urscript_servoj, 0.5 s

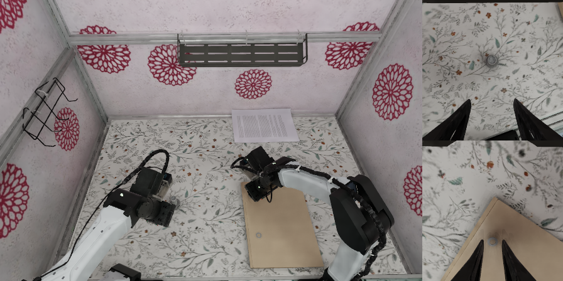R joints 31 103 67 -39 -3 -1, 314 -101 41, 19 17 -97, 54 -84 -4, 30. L joints -21 62 46 -54 1 0, 215 221 116, 34 -13 -93, -37 -93 0, 70. Camera -123 56 882, 64 0 -77, -1 -100 -1
servoj([0.5418, 1.7994, 1.1689, -0.6829, -0.0522, -0.0095]) # right
rq_move(172) # right
servoj([-0.3608, 1.0747, 0.7991, -0.9358, 0.0099, 0.0058]) # left
rq_move(65) # left

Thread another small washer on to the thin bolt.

servoj([0.5444, 1.7989, 1.1540, -0.6541, -0.0531, -0.0105]) # right
rq_move(171) # right
rq_move(66) # left
